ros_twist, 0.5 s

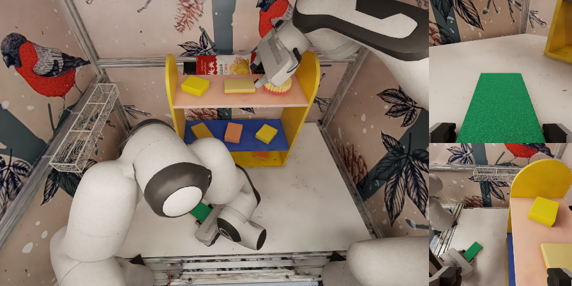R 467 -53 548, 0 64 -77, 100 1 0, 76. L 251 122 22, 51 70 -50, 81 -59 -1, 75. Camera -88 73 894, 64 0 -77, -1 -100 -1

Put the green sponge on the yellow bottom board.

right_twist: {linear: {x: 0.000, y: 0.000, z: 0.000}, angular: {x: 0.00, y: 0.00, z: 0.00}}
right_gripper: {position: 0.078}
left_twist: {linear: {x: 0.001, y: 0.002, z: -0.001}, angular: {x: -0.01, y: 0.01, z: 0.00}}
left_gripper: {position: 0.058}
